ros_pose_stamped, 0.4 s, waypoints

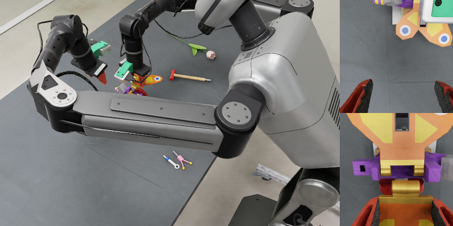R 437 -17 170, 0 6 -100, 100 -9 -1, 43. L 488 129 276, 1 -27 -96, -100 8 -3, 53. Camera -115 694 983, 34 -58 -74, -86 -50 0
right_pose: {position: {x: 0.4373, y: -0.0166, z: 0.1700}, orientation: {x: -0.738, y: -0.674, z: -0.019, w: 0.023}}
right_gripper: {position: 0.0426}
left_pose: {position: {x: 0.4884, y: 0.1292, z: 0.2764}, orientation: {x: 0.672, y: -0.727, z: 0.103, w: 0.092}}
left_gripper: {position: 0.0534}

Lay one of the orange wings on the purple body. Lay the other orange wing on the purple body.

right_pose: {position: {x: 0.4365, y: -0.0138, z: 0.1641}, orientation: {x: -0.736, y: -0.677, z: -0.006, w: 0.019}}
right_gripper: {position: 0.0000}
left_pose: {position: {x: 0.4882, y: 0.1292, z: 0.2763}, orientation: {x: 0.672, y: -0.728, z: 0.103, w: 0.092}}
left_gripper: {position: 0.0543}
